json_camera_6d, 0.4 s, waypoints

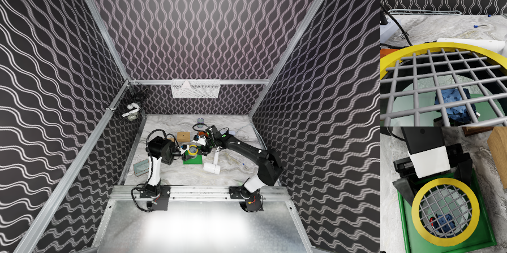R 67 154 821, -62 38 69, 22 -76 62, 93. L 19 213 909, 99 2 15, 8 78 -62, 70. Camera 887, -1 -63 -78
{"right": {"position": [0.067, 0.154, 0.821], "rotation": [-0.756, -0.531, -0.383, 0.220, -0.757, 0.615], "gripper": 0.093}, "left": {"position": [0.019, 0.213, 0.909], "rotation": [0.127, -0.623, -0.772, 0.080, 0.782, -0.618], "gripper": 0.070}}

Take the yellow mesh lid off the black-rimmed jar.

{"right": {"position": [0.032, 0.173, 0.859], "rotation": [-0.753, -0.537, -0.380, 0.224, -0.752, 0.620], "gripper": 0.093}, "left": {"position": [0.019, 0.213, 0.909], "rotation": [0.126, -0.621, -0.773, 0.079, 0.783, -0.616], "gripper": 0.060}}
